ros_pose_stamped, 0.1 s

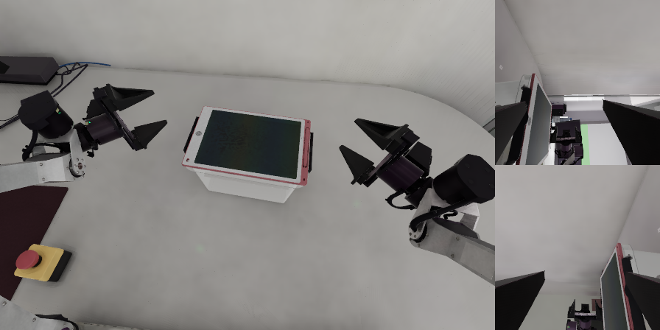R 421 -225 251, 72 69 1, 1 0 -100, 88. L 461 201 251, 57 -82 0, 0 0 100, 88. Camera 107 -37 635, 51 5 -86, 9 -100 0
right_pose: {position: {x: 0.4210, y: -0.2254, z: 0.2512}, orientation: {x: -0.650, y: 0.274, z: -0.279, w: 0.651}}
right_gripper: {position: 0.0879}
left_pose: {position: {x: 0.4609, y: 0.2009, z: 0.2507}, orientation: {x: 0.673, y: 0.212, z: 0.211, w: 0.676}}
left_gripper: {position: 0.0884}

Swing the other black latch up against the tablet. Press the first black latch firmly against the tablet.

finished: true
